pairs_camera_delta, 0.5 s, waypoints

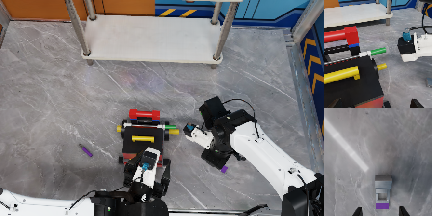R 160 150 860, -1 45 90, 59 -72 36, 40. L -18 138 759, 33 -64 69, 93 34 -14, 73. Camera 890, 2 -43 -90

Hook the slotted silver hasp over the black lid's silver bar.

R: position x=-4 y=+12 z=+41 rotation rx=+1.1 ry=-0.4 rz=+0.8 grip=+1 | L: position x=+0 y=+0 z=+0 rotation rx=-0.1 ry=+0.0 rz=+0.0 grip=+1
